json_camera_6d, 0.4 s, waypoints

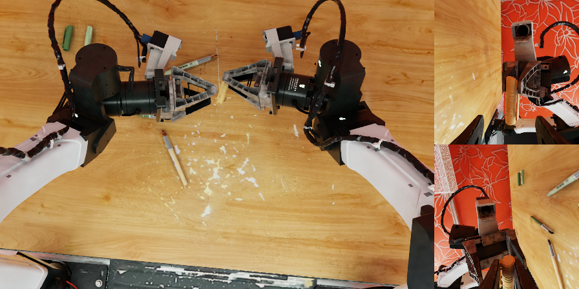R 23 -113 634, -95 -21 24, 18 26 95, 16. L -18 -85 628, 98 -7 19, 18 -16 -97, 59. Camera 754, 0 -18 -98
{"right": {"position": [0.023, -0.113, 0.634], "rotation": [0.259, -0.943, 0.207, 0.180, 0.258, 0.949], "gripper": 0.016}, "left": {"position": [-0.018, -0.085, 0.628], "rotation": [-0.095, -0.985, 0.147, 0.177, -0.162, -0.971], "gripper": 0.059}}

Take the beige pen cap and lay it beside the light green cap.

{"right": {"position": [0.023, -0.113, 0.632], "rotation": [0.258, -0.946, 0.196, 0.180, 0.246, 0.952], "gripper": 0.000}, "left": {"position": [0.004, -0.084, 0.628], "rotation": [-0.096, -0.985, 0.145, 0.174, -0.160, -0.972], "gripper": 0.036}}
